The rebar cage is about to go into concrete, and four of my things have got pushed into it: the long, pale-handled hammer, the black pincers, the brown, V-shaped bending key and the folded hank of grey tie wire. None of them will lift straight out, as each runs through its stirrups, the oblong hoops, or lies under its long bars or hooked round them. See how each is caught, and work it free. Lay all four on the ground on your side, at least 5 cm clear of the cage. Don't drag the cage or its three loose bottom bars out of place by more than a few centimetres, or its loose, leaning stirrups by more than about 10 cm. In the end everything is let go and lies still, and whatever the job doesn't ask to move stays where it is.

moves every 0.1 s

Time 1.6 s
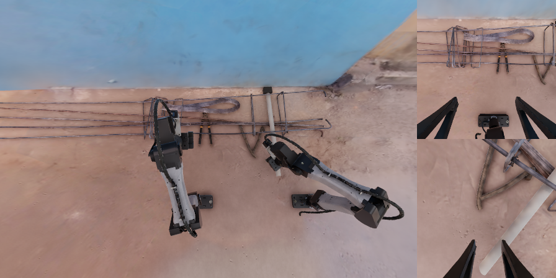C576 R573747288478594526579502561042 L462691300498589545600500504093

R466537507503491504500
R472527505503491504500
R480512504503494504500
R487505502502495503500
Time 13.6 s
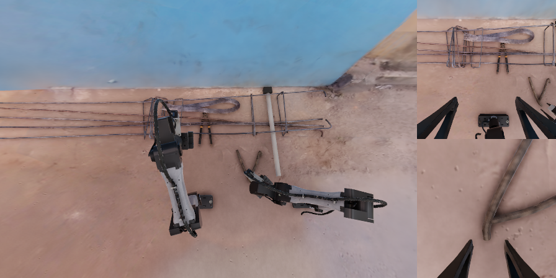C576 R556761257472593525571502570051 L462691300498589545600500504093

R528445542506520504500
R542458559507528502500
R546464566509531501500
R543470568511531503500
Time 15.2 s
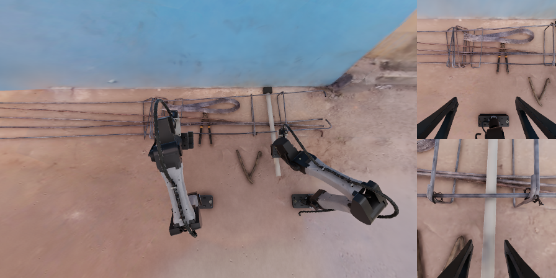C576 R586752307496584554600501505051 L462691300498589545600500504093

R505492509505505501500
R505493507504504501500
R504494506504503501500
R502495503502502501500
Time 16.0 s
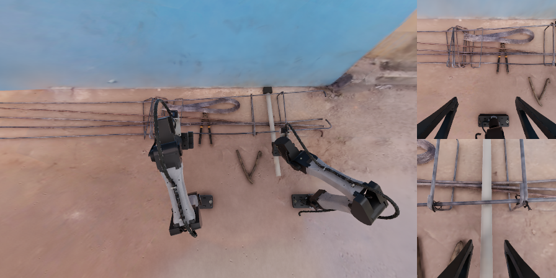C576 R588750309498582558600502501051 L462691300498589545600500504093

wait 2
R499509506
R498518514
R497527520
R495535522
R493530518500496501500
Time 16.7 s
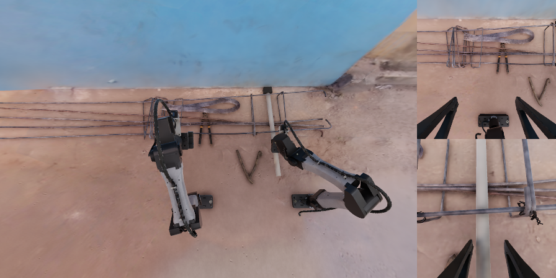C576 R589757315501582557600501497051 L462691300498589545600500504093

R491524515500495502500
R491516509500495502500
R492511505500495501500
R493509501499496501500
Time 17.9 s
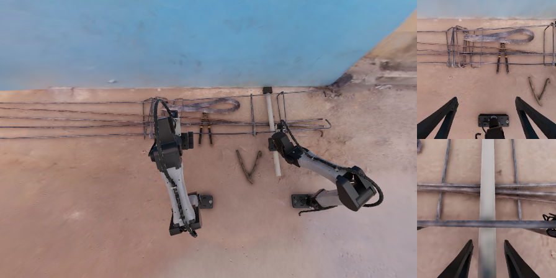C576 R587762318497581558600503502051 L462691300498589545600500504093

hold
hold
R500500500500500500460
R500500500500500500460
R500500500500500500467
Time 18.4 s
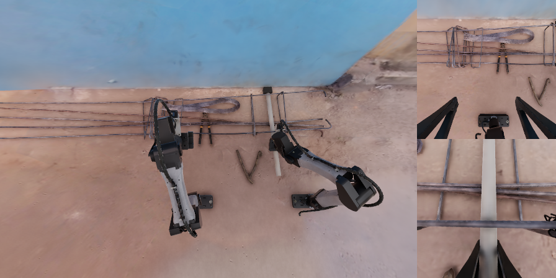C576 R587762318496581558600504502024 L462691300498589545600500504093

R501500500500501499477
R501500500500501499476
R501500500500501499476
hold
hold
R502500500
hold
hold
R502500500
R502500501
R502500500
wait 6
R502496494
R502491488
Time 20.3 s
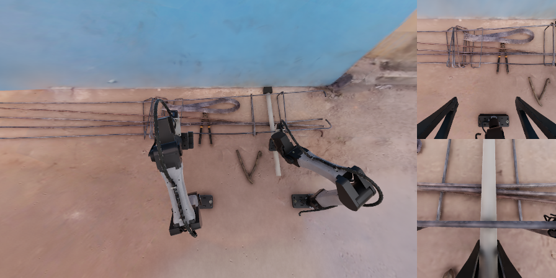C576 R587762318497581558600503501024 L462691300498589545600500504093

R503490476499500500490
R502488465498500501490
R502486457
R499485455498499502490
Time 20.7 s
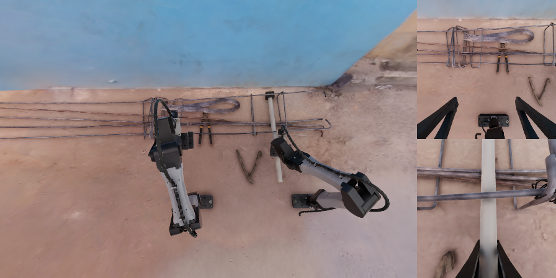C576 R589761308501583556600499500024 L462691300498589545600500504093

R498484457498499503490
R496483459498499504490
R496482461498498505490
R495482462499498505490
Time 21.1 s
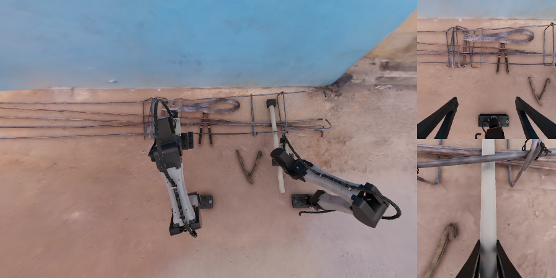C576 R589757296501585553600499500013 L462691300498589545600500504093

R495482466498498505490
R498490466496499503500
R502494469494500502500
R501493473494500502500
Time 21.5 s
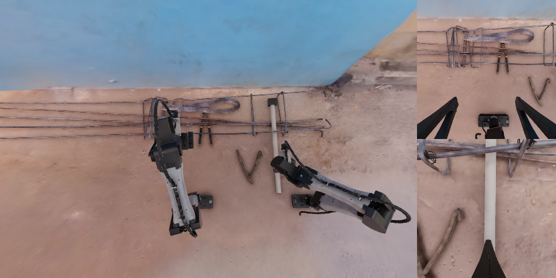C576 R589753287501586551600499500000 L462691300498589545600500504093

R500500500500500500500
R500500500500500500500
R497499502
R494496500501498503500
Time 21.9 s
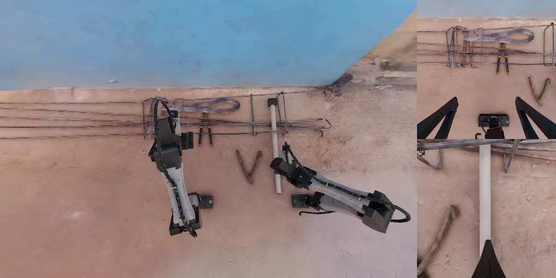C576 R591754286505586551600496498000 L462691300498589545600500504093

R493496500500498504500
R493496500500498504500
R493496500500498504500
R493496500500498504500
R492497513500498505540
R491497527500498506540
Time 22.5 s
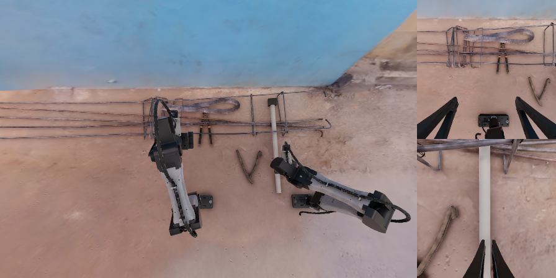C576 R591754287505586551600496497026 L462691300498589545600501504093

R490498545501497507532
R487501555501495507507
R485503559501493507500
R482502561501492507500
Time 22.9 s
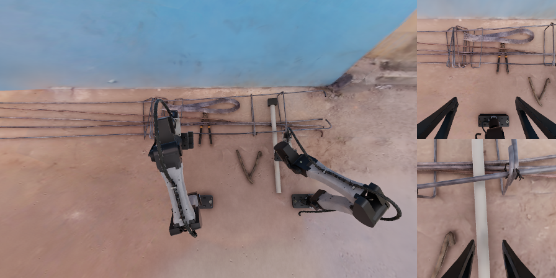C576 R592755304504586551600500493045 L462691300498589545600501504093

R481506554501491507500
R481511547502491507500
R483517533501492506500
R485519524501493505500
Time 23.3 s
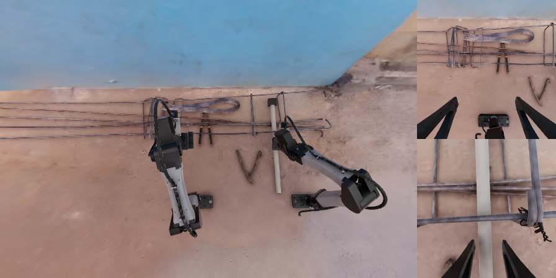C576 R591759317500586551600502496045 L462691300498589545600501504093

R485517520502494504500
R486515518502495504500
R488509515502495504500
R489503511502496505500
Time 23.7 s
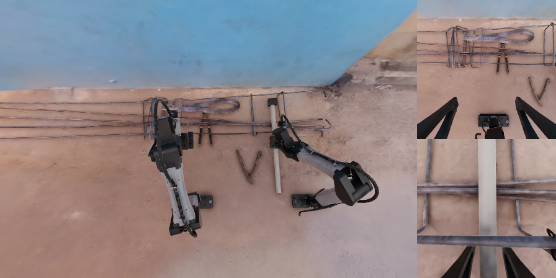C576 R589764320499586551600502498045 L462691300498589545600501504093

R490499508502496504500
R491499506502496504500
R492500505501496503500
R492500505501497503500
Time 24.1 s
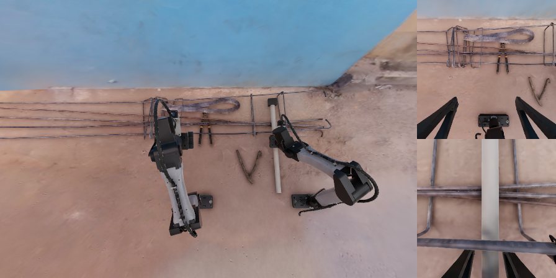C576 R588764321497585552600504499045 L462691300498589545600501504093

R494501503500497503500
R496501503
R498501502
hold
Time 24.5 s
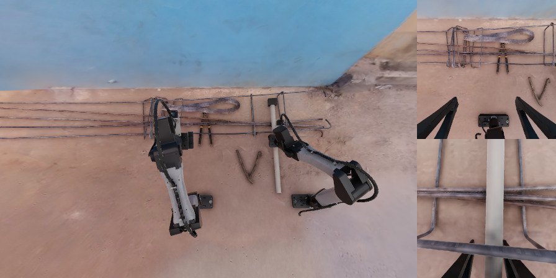C576 R587764322494585552600506501045 L462691300498589545600501504093

hold
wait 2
R505502500500502497500
R510504500500503495500
R510504499500503495500
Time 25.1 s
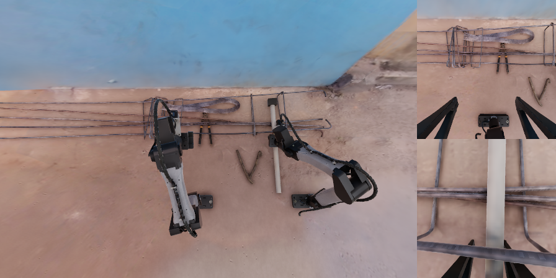C576 R587764322494585552600506502045 L462691300498589545600501504093

R510503499500503496500
R509502499500503496500
R508502499500503497500
R508502499500502497500
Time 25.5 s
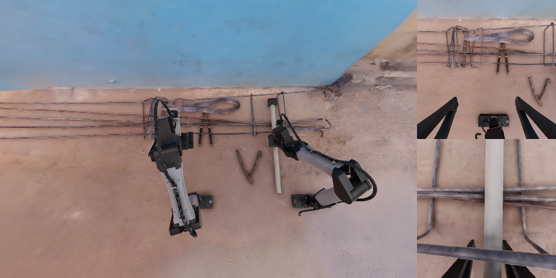C576 R588765322495585552600505501045 L462691300498589545600501504093

R507501499500502497500
R507502498500502497500
R505502497
R503502497
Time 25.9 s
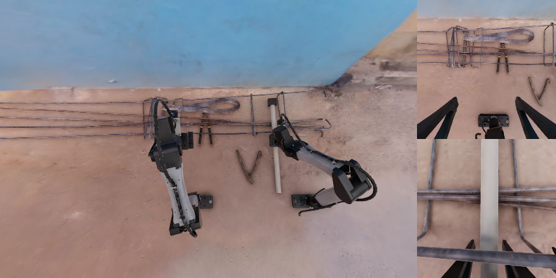C576 R589765323498585553600503500045 L462691300498589545600501504093

R502502497
R501502497
R500502497
R500502498
R500502498
R501501498
R501501498
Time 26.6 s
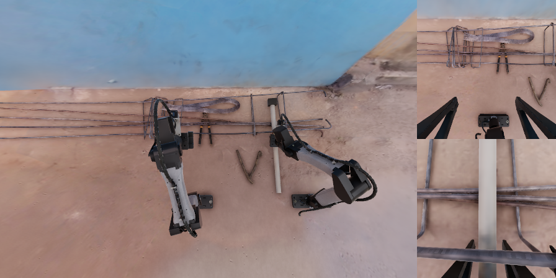C576 R590765322499585552600502499045 L462691300498589545600501504093

R501501499
hold
hold
hold
R499500500500500501460
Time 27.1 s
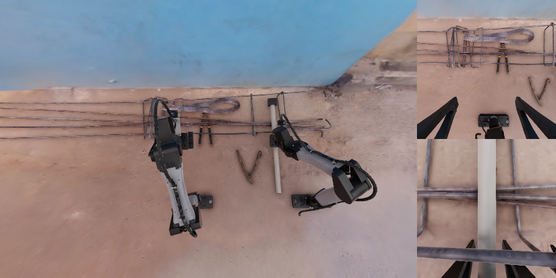C576 R590765322499585552600502499035 L462691300498589545600501504093

R499500500500500500460
R499500500500500500474
R500500500500500500477
R501500500500500500476
R501500500500500500476
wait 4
R500497495501500500490
R499494491502500500490
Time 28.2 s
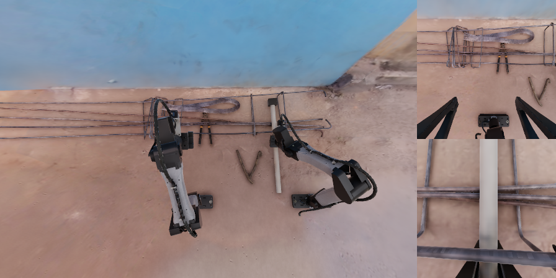C576 R590765322498585552600502499024 L462691300498589545600501504093

R499494484
R498493478
R496492476
R494491475
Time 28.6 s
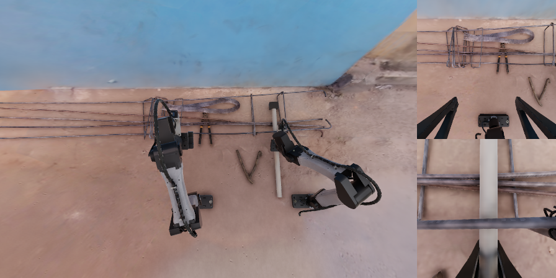C576 R591765316500585553600501498024 L462691300498589545600501504093

R493491477
R493491477
R493491479
R493491479
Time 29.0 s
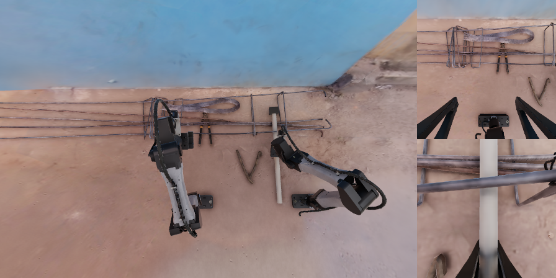C576 R590765308501585552600501498024 L462691300498589545600501504093

R493490481
R493490482
R494490489502499502490
R494490495503499502490
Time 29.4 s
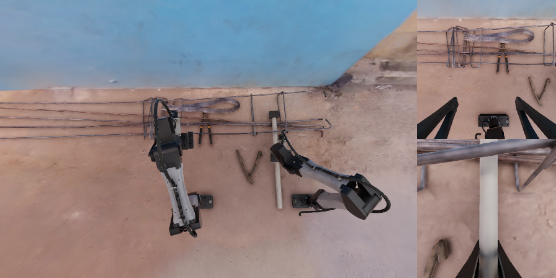C576 R590766302501586551600500498024 L462691300498589545600501504093

R494490500503499502490
R494490501503499502490
R494490501503499502490
R494490501503499502490
R494490502503499502490
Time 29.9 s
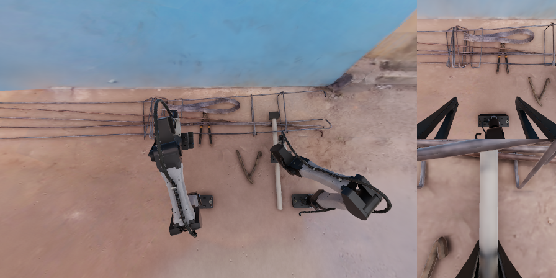C576 R590766301501586551600500498024 L462691300498589545600501504093

R494490504503499502490
R494490506503500502490
R494490508504500503490
R493490508504500503490
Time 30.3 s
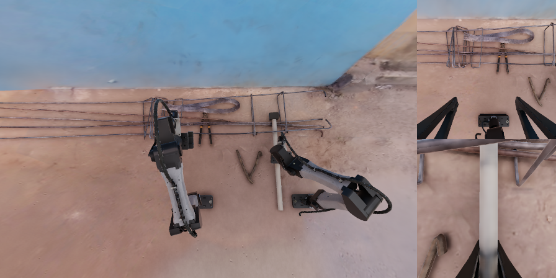C576 R590766300502586550600499498024 L462691300498589545600501504093

R493490509504500503490
R493490509504500503490
R492487510506500503490
R491484511507500503490
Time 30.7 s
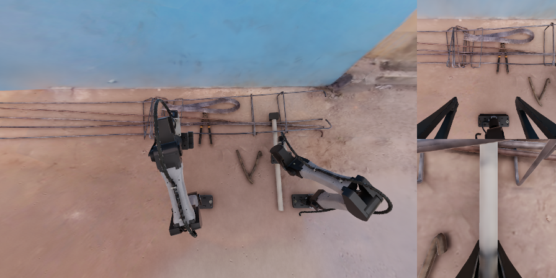C576 R590765300501587550600499499024 L462691300498589545600501504093

R491481512509500503490
R490479514511500503490
R491479516511501504490
R492480518511502504490
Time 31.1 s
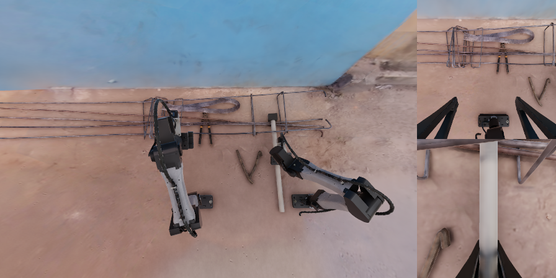C576 R589764298500587550600499501024 L462691300498589545600501504093

R493482519511502504490
R494483519511503503490
R494484518510503503490
R494483518510503503490
R494484518510503503490
R494484518510502503490
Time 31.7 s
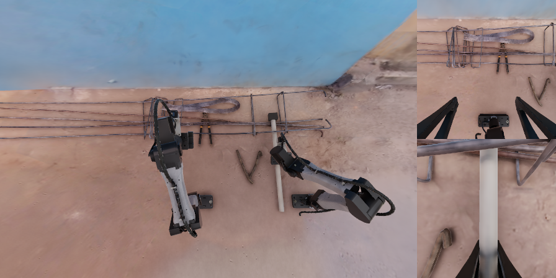C576 R589763299500586551600500501024 L462691300498589545600501504093

R494486517509502503490
R494488514507502503490
R496492510505501502490
R496493508504501501490
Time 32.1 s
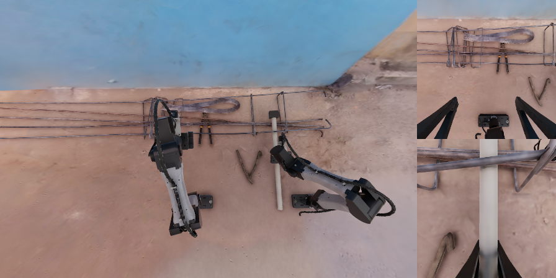C576 R589762301500584554600501500024 L462691300498589545600501504093

R496493508504501501490
R497497507503501501490
R497500506502501501490
R497500506
R497500506
R496500506
R496500506
R496500506
R497500505
R498500503
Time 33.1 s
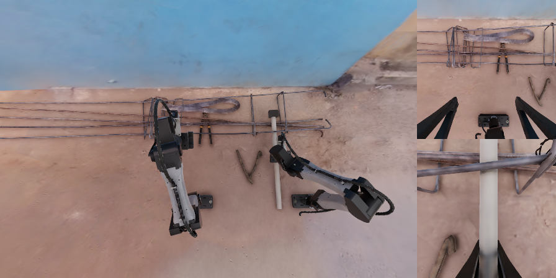C576 R588762302500583555600501499024 L462691300498589545600501504093

hold
hold
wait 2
R500502496497500501490
R499504492495501500490
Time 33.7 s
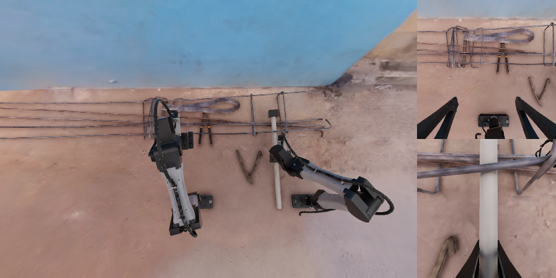C576 R588762302500583556600501499024 L462691300498589545600501504093

R499504488494501500490
R500504484494501500490
R501505480494499500490
R502505477494499499490
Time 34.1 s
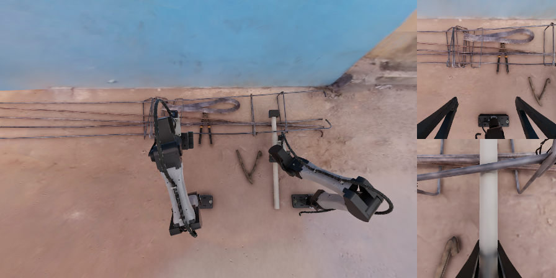C576 R587762302499583555600503496024 L462691300498589545600501504093

R504505478494498498490
R505505480494498498490
R507505482494498497490
R508505483494498497490
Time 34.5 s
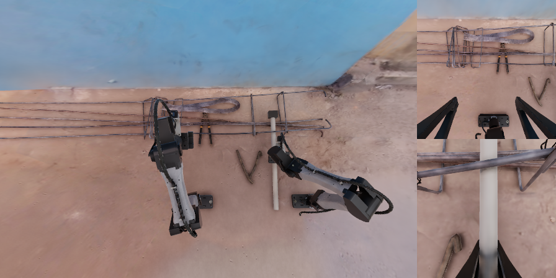C576 R586762301499583555600504497024 L462691300498589545600501504093

R508505483494498497490
R508505483494498497490
R509505484495498497490
R508505486495498498490
R507506489496499498490
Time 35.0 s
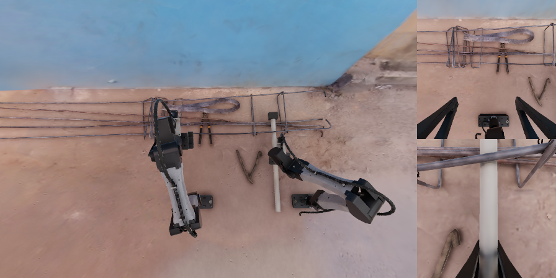C576 R587761299500584554600502498024 L462691300498589545600501504093

R505506492496499499490
R503507494497499499490
R503507495
R502507495
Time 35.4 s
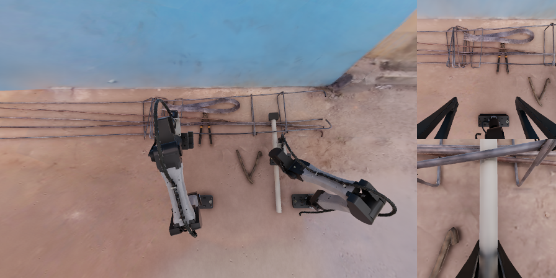C576 R587762298500585553600501498024 L462691300498589545600501504093

R502506496
R500505497
R500504497
R500504498
